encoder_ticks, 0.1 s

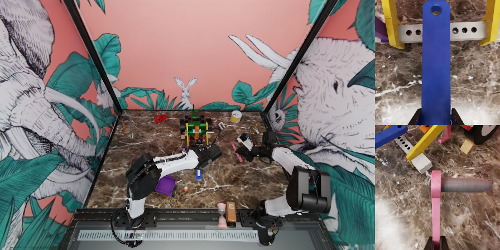R joints -9 85 49 -31 -45 -51, 322 -235 105, 38 66 -65, 80 -59 -12, 6. L joints -58 107 80 -48 -24 -55, 268 -3 87, 46 1 -89, 1 -100 -1, 28. Camera -118 71 880, 63 -2 -77, 0 -100 2
1946,3015,2606,1693,1536,1473,6,1385,3270,2959,1507,1773,1417,28

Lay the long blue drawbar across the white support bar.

1953,2991,2589,1745,1487,1444,0,1392,3296,2976,1530,1748,1408,0
